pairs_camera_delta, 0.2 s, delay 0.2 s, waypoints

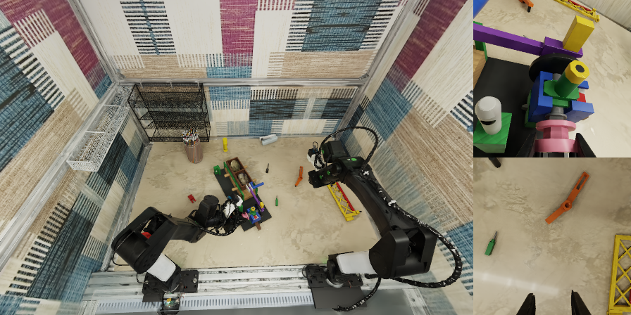R 323 94 825, -5 28 96, 96 -25 12, 31. L 24 254 848, 87 8 49, 40 46 -79, 34. Camera 889, 0 -63 -78

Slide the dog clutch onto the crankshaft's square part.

R: position x=-1 y=+1 z=+0 rotation rx=+0.1 ry=-0.2 rz=-0.4 grip=+1 | L: position x=+6 y=-2 z=+1 rotation rx=+0.4 ry=+0.1 rz=-0.7 grip=-34
